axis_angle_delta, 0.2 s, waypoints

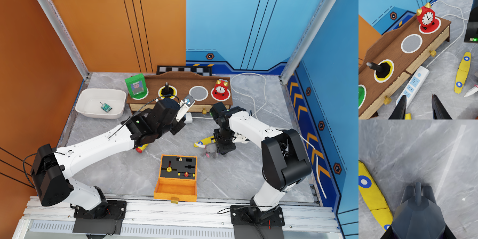R 262 -182 58, -3 -1 -100, -98 -22 3, 47. L 319 0 240, 74 -37 -57, -62 -70 -35, 33. Camera -134 -26 905, 54 4 -84, 4 -100 -2

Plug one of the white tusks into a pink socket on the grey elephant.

right position: 0.0 0.0 -0.5; rotation: 0.32 -0.95 -0.05 0.7; gripper: 0.0
left rotation: -0.29 0.68 0.68 0.5; gripper: 3.4
